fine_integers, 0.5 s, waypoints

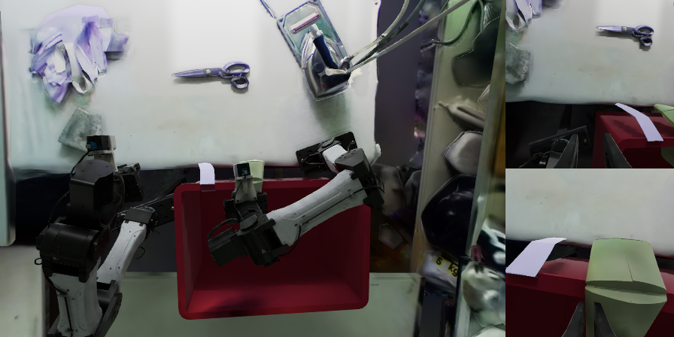R 10 0 225, 35 5 -93, -22 -97 -14, 11. L 159 209 309, 35 -22 -91, -23 -96 15, 26. Camera 149 -20 1017, -12 -4 -99, -34 -94 8
951,41,22458,-29763,3624,-5314,1104,15905,20881,30917,28826,-3014,5561,2628

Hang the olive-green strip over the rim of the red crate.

865,-64,22653,-29778,3596,-5178,2570,15876,20890,30993,28834,-3080,5581,2564
